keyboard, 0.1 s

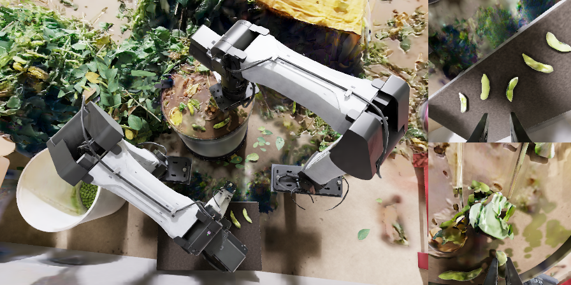R 19 586 246, 0 100 1, 90 -1 44, 10. L -48 688 -62, 2 100 -2, 83 -3 -56, 25. Camera 927, -5 97 23, 100 6 0

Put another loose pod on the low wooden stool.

R> d7 r3 s12 x3 L> a5 r8 w10 q2
